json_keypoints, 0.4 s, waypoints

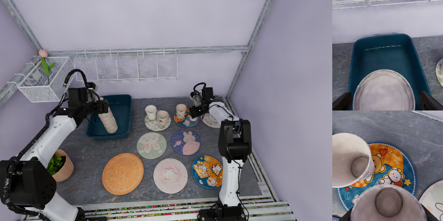R 550 -269 87, 53 23 -82, 40 -92 0, 69. L 504 265 242, 80 -6 -59, -8 -100 0, 84. Camera -63 -49 818, 65 -4 -76, -6 -100 0
{"right": {"points": [486.6, -296.3, 185.3, 532.6, -228.3, 87.1, 567.9, -310.1, 87.4]}, "left": {"points": [407.5, 272.0, 313.5, 499.9, 212.8, 242.3, 507.8, 316.7, 242.4]}}

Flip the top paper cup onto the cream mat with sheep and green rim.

{"right": {"points": [486.2, -296.2, 175.4, 526.0, -220.3, 75.8, 567.5, -318.9, 74.6]}, "left": {"points": [409.1, 270.4, 316.3, 503.6, 227.7, 246.4, 508.9, 297.4, 246.1]}}
